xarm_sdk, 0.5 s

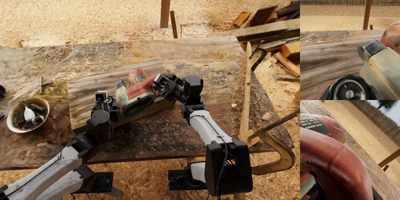R 386 -107 226, 76 61 -23, 63 -59 50, 60. L 294 128 211, 97 0 -24, 0 -100 -2, 50. Camera -101 -49 826, 54 -1 -84, -3 -100 -1
right.set_servo_cartesian([385.7, -107.0, 226.2, 114.8, -56.2, 107.7])
right.set_gripper_position(535)
left.set_servo_cartesian([293.6, 127.9, 211.1, -175.9, -76.3, -4.2])
left.set_gripper_position(449)

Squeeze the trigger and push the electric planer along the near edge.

right.set_servo_cartesian([362.1, -70.4, 207.0, 120.0, -57.2, 110.6])
right.set_gripper_position(480)
left.set_servo_cartesian([283.4, 175.5, 202.6, -162.0, -74.8, -9.9])
left.set_gripper_position(69)
